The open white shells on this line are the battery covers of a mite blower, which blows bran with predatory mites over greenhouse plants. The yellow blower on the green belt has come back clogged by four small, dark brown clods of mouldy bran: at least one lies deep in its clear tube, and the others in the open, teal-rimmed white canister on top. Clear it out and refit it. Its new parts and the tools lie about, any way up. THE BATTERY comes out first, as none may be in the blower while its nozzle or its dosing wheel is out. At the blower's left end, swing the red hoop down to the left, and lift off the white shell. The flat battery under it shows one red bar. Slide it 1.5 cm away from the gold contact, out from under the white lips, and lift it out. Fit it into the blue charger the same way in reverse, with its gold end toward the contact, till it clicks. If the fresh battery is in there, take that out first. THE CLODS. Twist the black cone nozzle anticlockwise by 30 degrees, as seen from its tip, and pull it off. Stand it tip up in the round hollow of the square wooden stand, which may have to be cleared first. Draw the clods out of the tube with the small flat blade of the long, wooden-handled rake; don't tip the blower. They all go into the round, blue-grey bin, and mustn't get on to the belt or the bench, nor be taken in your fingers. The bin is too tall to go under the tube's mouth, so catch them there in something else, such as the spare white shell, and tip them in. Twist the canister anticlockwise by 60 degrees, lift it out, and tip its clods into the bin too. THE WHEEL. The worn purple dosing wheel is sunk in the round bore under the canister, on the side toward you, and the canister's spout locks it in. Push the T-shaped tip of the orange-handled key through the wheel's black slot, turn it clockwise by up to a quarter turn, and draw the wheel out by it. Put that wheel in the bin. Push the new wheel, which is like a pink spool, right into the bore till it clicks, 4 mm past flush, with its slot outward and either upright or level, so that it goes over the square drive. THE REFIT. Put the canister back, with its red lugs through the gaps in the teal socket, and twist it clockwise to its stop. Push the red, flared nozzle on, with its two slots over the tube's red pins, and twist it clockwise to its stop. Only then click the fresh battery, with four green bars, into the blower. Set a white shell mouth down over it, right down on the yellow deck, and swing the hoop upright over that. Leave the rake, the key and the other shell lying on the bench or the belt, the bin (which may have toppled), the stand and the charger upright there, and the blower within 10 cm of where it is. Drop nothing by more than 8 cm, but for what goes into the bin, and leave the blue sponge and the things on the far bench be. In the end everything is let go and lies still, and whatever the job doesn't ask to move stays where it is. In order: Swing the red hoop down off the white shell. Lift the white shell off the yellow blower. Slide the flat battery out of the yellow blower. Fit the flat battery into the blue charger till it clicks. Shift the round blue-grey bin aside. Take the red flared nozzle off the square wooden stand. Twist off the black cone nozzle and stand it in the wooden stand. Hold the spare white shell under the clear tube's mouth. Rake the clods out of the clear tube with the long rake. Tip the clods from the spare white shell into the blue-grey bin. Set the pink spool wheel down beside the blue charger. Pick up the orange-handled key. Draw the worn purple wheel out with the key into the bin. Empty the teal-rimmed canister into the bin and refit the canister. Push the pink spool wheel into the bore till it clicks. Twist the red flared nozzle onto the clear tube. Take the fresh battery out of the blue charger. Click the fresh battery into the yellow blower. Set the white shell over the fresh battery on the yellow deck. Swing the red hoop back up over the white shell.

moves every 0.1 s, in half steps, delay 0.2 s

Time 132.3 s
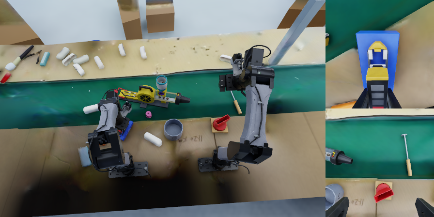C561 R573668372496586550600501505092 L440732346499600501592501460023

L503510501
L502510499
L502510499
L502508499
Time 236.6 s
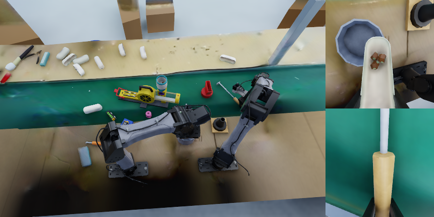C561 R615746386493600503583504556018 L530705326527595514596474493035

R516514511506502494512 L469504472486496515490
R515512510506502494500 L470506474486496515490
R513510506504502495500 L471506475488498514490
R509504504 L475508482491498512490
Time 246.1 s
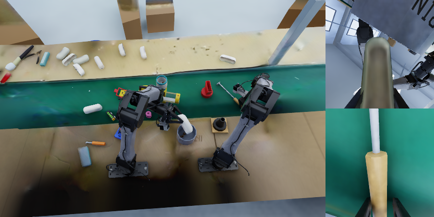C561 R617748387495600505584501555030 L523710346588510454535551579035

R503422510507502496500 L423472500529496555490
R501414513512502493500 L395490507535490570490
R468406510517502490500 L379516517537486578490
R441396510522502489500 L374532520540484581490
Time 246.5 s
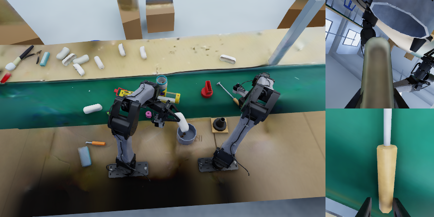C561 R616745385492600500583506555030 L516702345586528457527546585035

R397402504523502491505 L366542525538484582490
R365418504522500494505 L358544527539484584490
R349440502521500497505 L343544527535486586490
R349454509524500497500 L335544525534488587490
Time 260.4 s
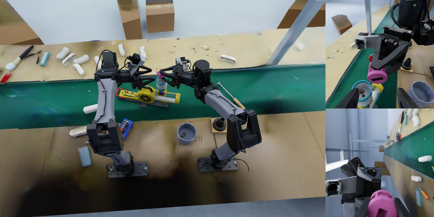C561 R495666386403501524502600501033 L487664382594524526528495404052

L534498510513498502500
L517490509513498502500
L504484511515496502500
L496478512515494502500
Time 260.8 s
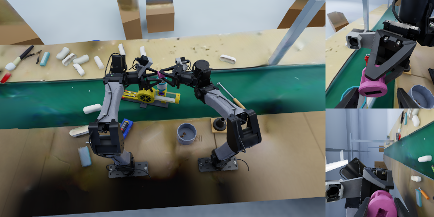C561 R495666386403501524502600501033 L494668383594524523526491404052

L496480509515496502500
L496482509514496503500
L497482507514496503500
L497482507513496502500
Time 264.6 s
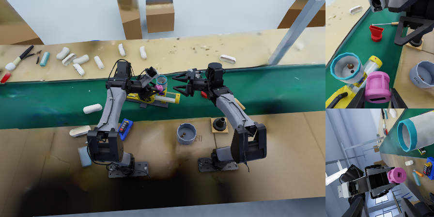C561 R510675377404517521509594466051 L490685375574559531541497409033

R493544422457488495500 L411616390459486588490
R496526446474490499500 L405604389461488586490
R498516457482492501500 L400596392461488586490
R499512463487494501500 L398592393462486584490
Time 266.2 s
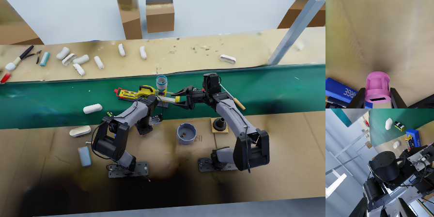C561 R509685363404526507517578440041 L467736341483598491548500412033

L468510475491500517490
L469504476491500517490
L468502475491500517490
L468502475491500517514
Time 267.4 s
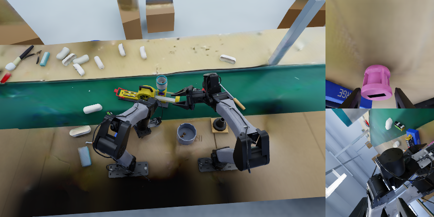C561 R509685363404526507517578440041 L463740339476596489548502412046

hold
hold
hold
hold
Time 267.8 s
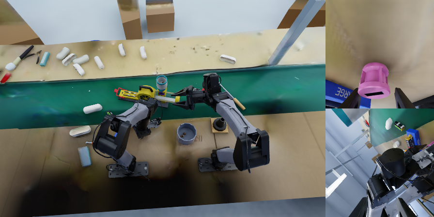C561 R509685363404526507517578440041 L463739338475596488547501412046

L501486495497500499512
L500474488494500501512
L504458491494498501506
L510444501
L515438517509488499500
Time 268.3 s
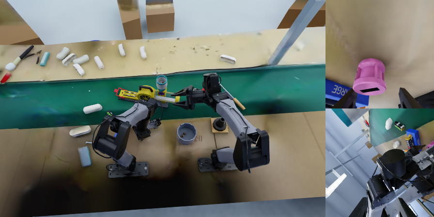C561 R509685363404526507517578440041 L462738336474595485547499412058

L512440521516478500500
L502450520526458501500
L495458522536440502500
L479464520542428503500
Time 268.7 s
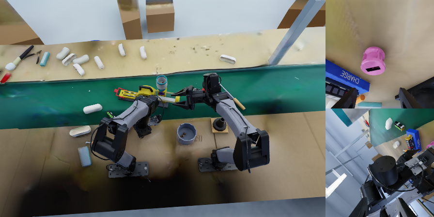C561 R509685363404526507517578440041 L464731337474596487552503415058

L466466521545420505500
L451472515545418508500
L438482509543416509500
L430488507542416512500
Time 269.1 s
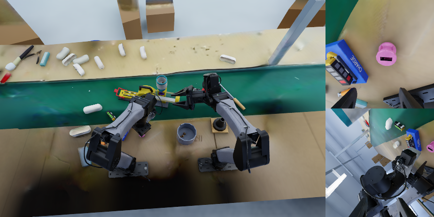C561 R509685363404526507517578440041 L462725339476597498576518437058

L427488511544414511500
L428490513547416512500
L428492516549416512500
L429494517552416513500
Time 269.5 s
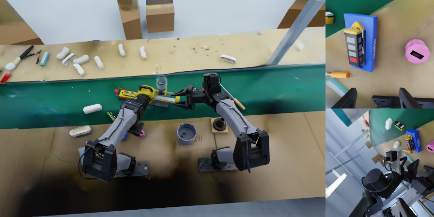C561 R509685363404526507517578440041 L453723337471596504591529471058

L430492523557416513500
L429494526559416513500
L430494528561418512500
L432496527564418513493
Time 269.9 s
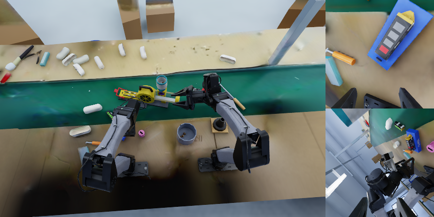C561 R509685363404526507517578440041 L441723334461592507591537520058

L433496529565418515493
L435496528567418514493
L434498526568416515500
L435502523569418517495
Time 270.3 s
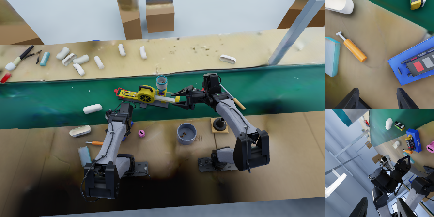C561 R509685363404526507517578440041 L432725332453588509573533560051

L434506519569418517500
L436510513565422519495
L439512507562426518500
L449512505548444518500
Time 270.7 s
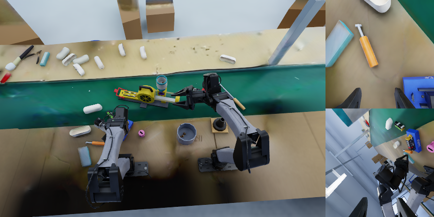C561 R509685363404526507517578440041 L424728328444583507541520589045

L458508504534458514500
L470496516526474512500
L475490524523484512500
L479488527519490512500
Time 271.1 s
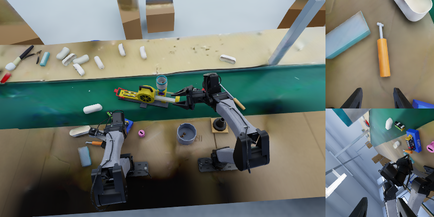C561 R509685363404526507517578440041 L419733324439580503516509598043

L479488524516492511500
L481488523515494510500
L481488523515494510500
L485490521512494509500
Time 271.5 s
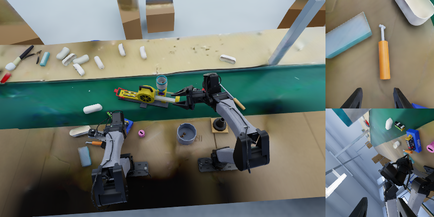C561 R509685363404526507517578440041 L418733325438579503513506599043

L489492516510496505500
L493496511507498503500
L497498507
hold
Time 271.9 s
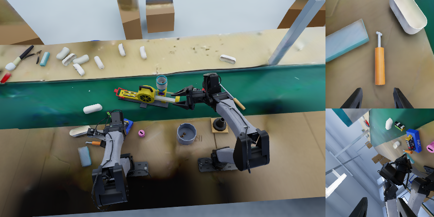C561 R509685363404526507517578440041 L416732327435576506510501599043

hold
hold
hold
hold
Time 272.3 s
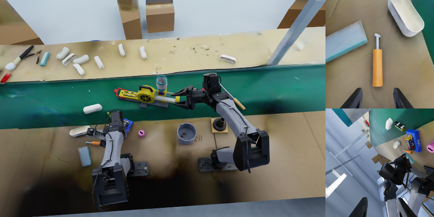C561 R509685363404526507517578440041 L416731328435576507510499600043

hold
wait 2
L490510515504504502500
L477518532509508504500
L466532532509506504500
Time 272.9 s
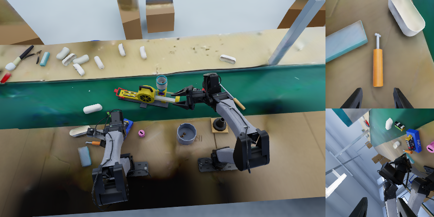C561 R509685363404526507517578440041 L416732328435576507510500600043

L461538533509506504500
L471546518504504500500
L479548503500502496500
L488528507
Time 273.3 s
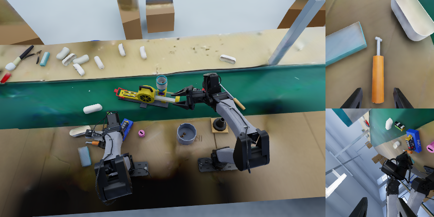C561 R509685363404526507517578440041 L412737328433574505508500600043

L495512515505504497500
L499500522508506498500
L501500518506506499500
L502502515505506497500
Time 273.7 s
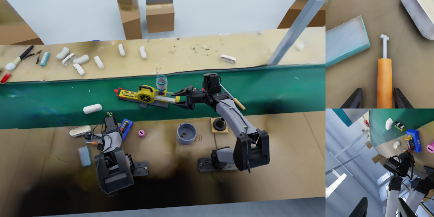C561 R509685363404526507517578440041 L409743326434575502507503600043

L503502512502504496500
L503502510
L503502505
L501498506
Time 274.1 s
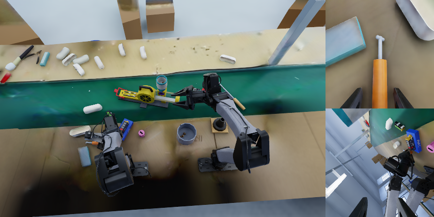C561 R509685363404526507517578440041 L409743327434575504508501600043

L499496505
L499496505
L500496504
L500496504
L500496504
L499496503
L499496503
L499496503
hold
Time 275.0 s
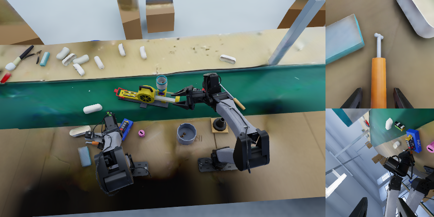C561 R509685363404526507517578440041 L409743328435576505509501600043

hold
hold
hold
hold
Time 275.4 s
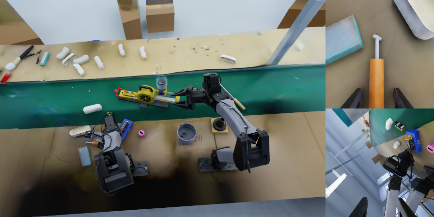C561 R509685363404526507517578440041 L409743328435576505509501600043

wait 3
L499500498500500500460
L499500498500500500460
L499500498500500500482
L501502497500500500484
L501502497500500500484
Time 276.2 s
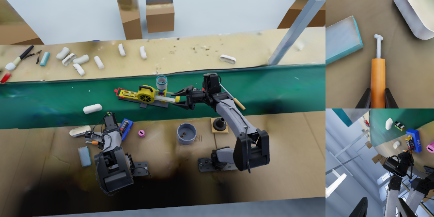C561 R509685363404526507517578440041 L409743328435576505509501600017

L501502497500500500484
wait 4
L504490488495500499490
L509478476488500496490
L509462480488504496490
L507450491488508496490
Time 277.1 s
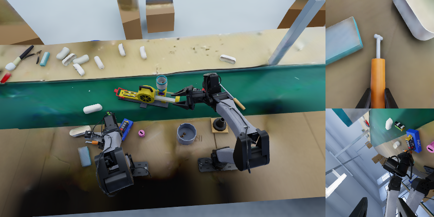C561 R509685363404526507517578440041 L409742328435576505509501600017

L517446509484530496490
L530448519477548493490
L547446532474568492490
L560444546474582492490
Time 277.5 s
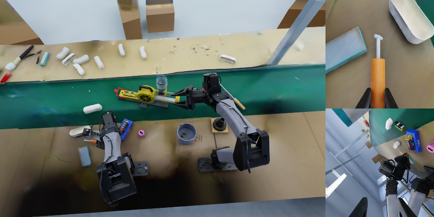C561 R509685363404526507517578440041 L410735328435576506512502599017

L571446553477588493490
L579452553477590493490
L585456552479590492490
L589458551481590492490
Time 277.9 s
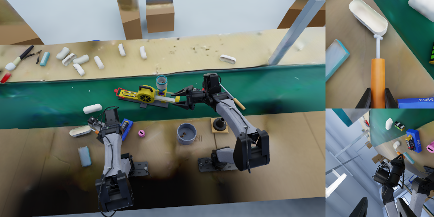C561 R509685363404526507517578440041 L417726334442578521546510588017

L593458549484592493490
L599458548487592494490
L601456544488592496490
L606456544488592496490
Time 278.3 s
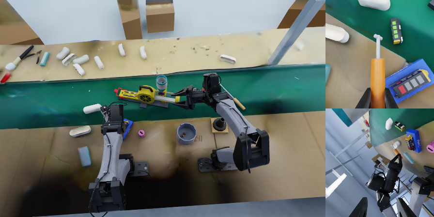C561 R509685363404526507517578440041 L431719343460583539583515554017

L607456538489594497490
L610458536489594497490
L612458531490594499490
L614456527492594498490
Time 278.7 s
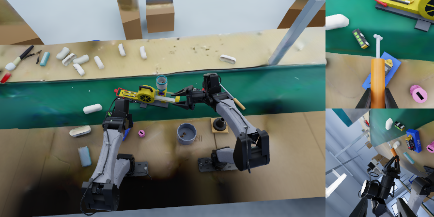C561 R509685363404526507517578440041 L445711350480585549598516512017

L615452524495596499490
L615454520495596499490
L615454517495596499490
L616454514496596498490
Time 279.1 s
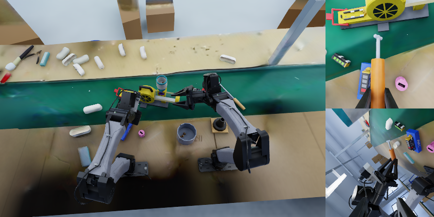C561 R509685363404526507517578440041 L460705354501587549593517468017

L615456513497592495490
L612458512497586495490
L593466512497566495490
L574472511499548494490
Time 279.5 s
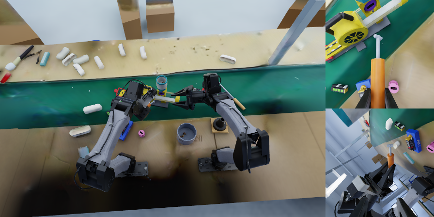C561 R509685363404526507517578440041 L474699357517589543574517435017

L549482503498530492490
L534490498498520492490
L527492495498514492490
L524494497498510492490
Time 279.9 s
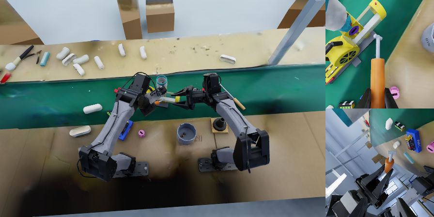C561 R509685363404526507517578440041 L483695360527589537555517418017

L525494499498510492490
L525494499498508492490
L521494499499508494490
L513494499500504496490
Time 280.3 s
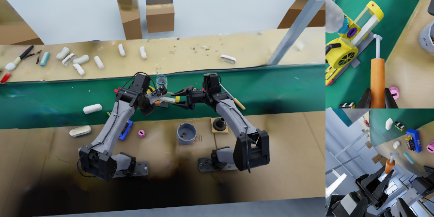C561 R509685363404526507517578440041 L484695359529589536553516416017

L507496500
hold
hold
hold
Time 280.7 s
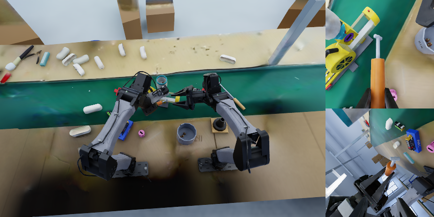C561 R509685363404526507517578440041 L487694359532588534551515415017

hold
R485502509503504501500
R470502520507506503500
R451514520505506504500
R442522521502506503500
R440532520499506503500
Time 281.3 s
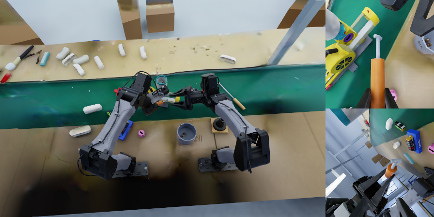C561 R506686363404525507517579441041 L487694359532588534550514415017

R441540522497506502500
R448542515495504499500
R456542508493502497500
R473528509
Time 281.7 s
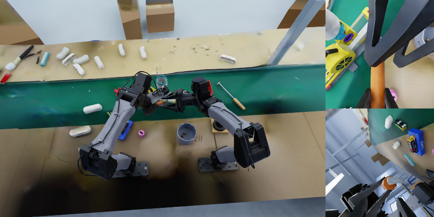C561 R496691362403525505517579441041 L487694359532588534550514415017

R487518513
R496512516
R497512514
R498512513
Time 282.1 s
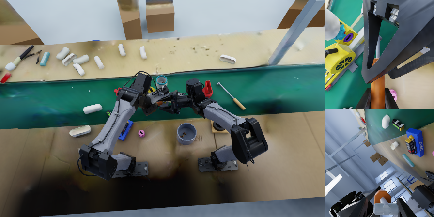C561 R492694361403526504518578441041 L487694359532588534550514415017

R497514511
R499512510
R499506505
hold
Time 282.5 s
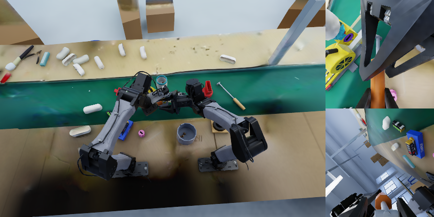C561 R492695362404526505518578440041 L487694359532588534550514415018

hold
hold
hold
R502502499500500500460
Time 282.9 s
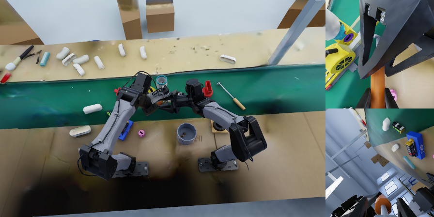C561 R491695363404526506517578439041 L487694359532588534551514415018

R502502499500500500460
R500500500500500500483
R500500500500498500484
R500500500500498500484
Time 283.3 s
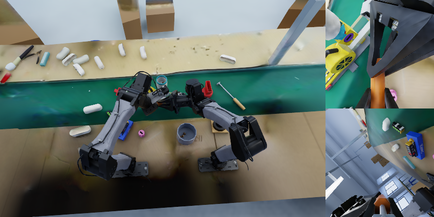C561 R491695363404526506517577439017 L487694359532588534551515415017

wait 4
L500500500500502500526
L500500500500502500526
L500500500500502500520
R501494497
R501492497
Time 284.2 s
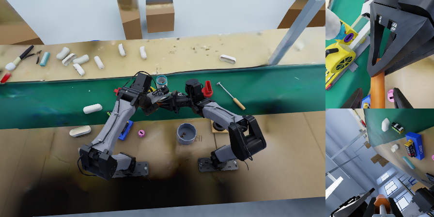C561 R491696363404527505518577439017 L487694359532588534551515415042

R501492497
R501492497
R500490500
R500492500
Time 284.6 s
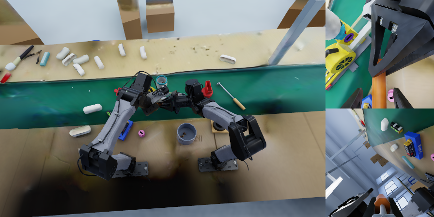C561 R491696363404527505518577439017 L487694359532588534551515415042

R500492500
R500492500
R500492500
R500492500
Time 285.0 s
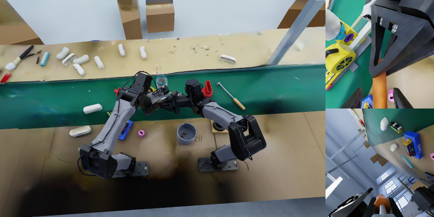C561 R491696363404527504519577439017 L487694359532588534550515415042

R500492500
R500492500
R500492500
R500492500
R500496500
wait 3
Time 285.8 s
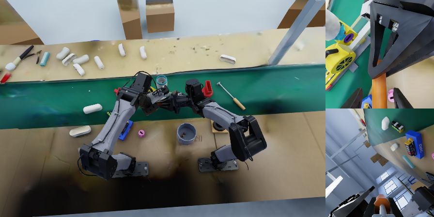C561 R491695363404526505518577439018 L487694359532588534550515415042

L502494511517504501500
L502486522534510505500
L502484522548514506500
L500484519556518508500
L500484516559518509500
L500482519560516511500
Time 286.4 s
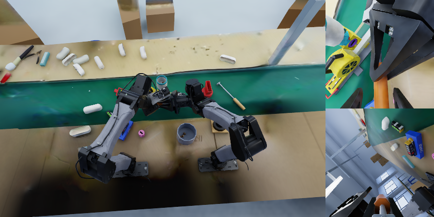C561 R491695363404526505518577439018 L488694360534584542545524414042

L501482521560516511500
L501480521562516510500
L500478519562516510500
L501474518562516507500
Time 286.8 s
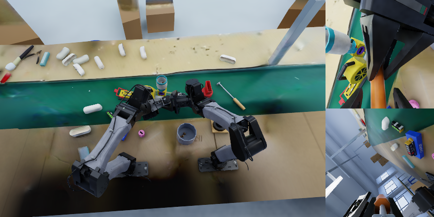C561 R491695363404526505518577439018 L488694359536575555536543417042

L500474516562514507500
L502476515560514506500
L499486510550510505500
L494496506537506503500
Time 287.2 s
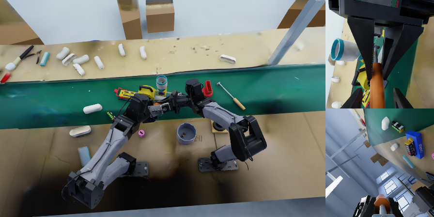C561 R491695363404526505518577439017 L488694358541560568524565428042

L495494508527502502500
L496488509521498499500
L498484513518496499500
L497488511515496498500
